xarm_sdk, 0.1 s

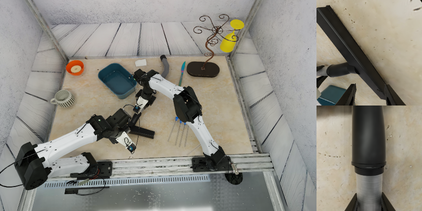R 342 45 32, -16 25 -96, 51 85 14, 31. L 156 139 98, 26 -18 -95, -59 75 -30, 40. Camera -171 -10 968, 48 -3 -88, -5 -100 1
right.set_servo_cartesian([342.0, 44.8, 31.7, 171.7, -15.1, 151.2])
right.set_gripper_position(274)
left.set_servo_cartesian([155.7, 139.4, 97.7, -162.3, 5.3, -139.8])
left.set_gripper_position(354)

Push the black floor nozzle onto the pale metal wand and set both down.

right.set_servo_cartesian([342.7, 42.3, 28.8, 172.0, -14.8, 151.6])
right.set_gripper_position(479)
left.set_servo_cartesian([145.1, 149.5, 115.3, -164.5, 5.9, -139.9])
left.set_gripper_position(425)
